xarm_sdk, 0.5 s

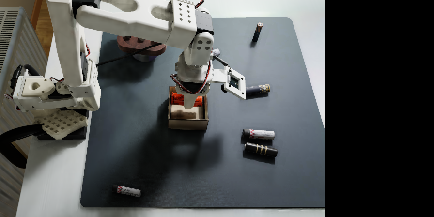R 192 -3 42, -3 2 -100, 9 100 2, 18. Camera 150 -281 476, 0 52 -85, 100 -1 0
arm.set_servo_cartesian([192.0, -3.0, 42.5, 179.0, -2.1, 175.1])
arm.set_gripper_position(138)

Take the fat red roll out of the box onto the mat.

arm.set_servo_cartesian([200.8, -61.6, 65.7, 178.3, 0.1, 178.4])
arm.set_gripper_position(44)
